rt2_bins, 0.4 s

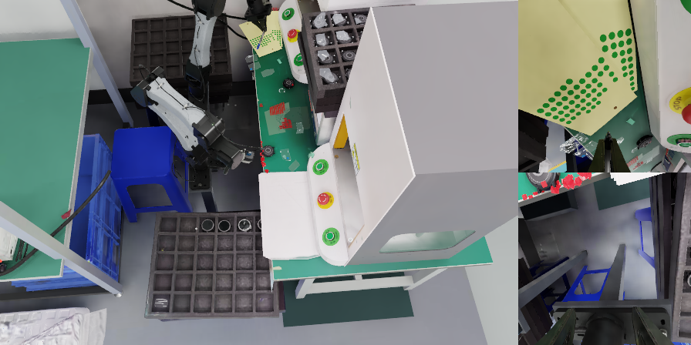R 92 -192 89, 15 18 -97, -19 -96 -20, 53. L 282 410 79, 29 -24 -93, 90 -26 35, 7. Camera 152 -873 1353, 4 44 -90, 100 -8 0

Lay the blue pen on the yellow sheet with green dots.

0 122 89 127 130 140 113 109 129 141 122 138 146 152 255
